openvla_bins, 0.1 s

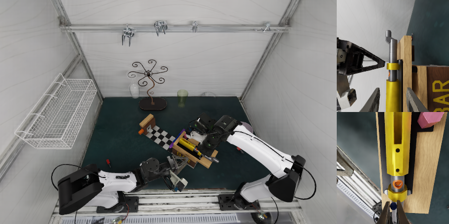R 168 191 739, -14 60 79, 60 -58 55, 9. L 82 242 730, 92 -22 32, -7 72 69, 37. Camera 887, 1 -65 -76

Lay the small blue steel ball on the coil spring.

128 128 128 128 129 128 14 128 128 128 128 128 128 100
